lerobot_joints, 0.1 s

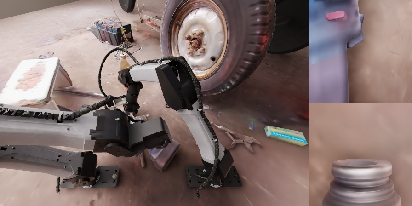R joints 43 136 109 -63 -23 -67, 287 132 22, -27 29 -92, 91 38 -15, 56. L joints -80 64 39 -44 -29 -113, 120 15 111, 53 -23 -81, 47 -72 51, 68. Camera -104 1 551, 67 -2 -75, -1 -100 2
{"right_j1.pos": 43.2, "right_j2.pos": 136.0, "right_j3.pos": 108.9, "right_j4.pos": -62.6, "right_j5.pos": -23.3, "right_j6.pos": -67.4, "right_grip.pos": 60, "left_j1.pos": -80.1, "left_j2.pos": 63.6, "left_j3.pos": 39.5, "left_j4.pos": -44.2, "left_j5.pos": -29.1, "left_j6.pos": -113.1, "left_grip.pos": 73}

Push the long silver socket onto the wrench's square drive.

{"right_j1.pos": 43.1, "right_j2.pos": 136.9, "right_j3.pos": 109.9, "right_j4.pos": -62.9, "right_j5.pos": -24.0, "right_j6.pos": -67.5, "right_grip.pos": 15, "left_j1.pos": -80.1, "left_j2.pos": 63.6, "left_j3.pos": 39.5, "left_j4.pos": -44.2, "left_j5.pos": -29.1, "left_j6.pos": -113.1, "left_grip.pos": 73}
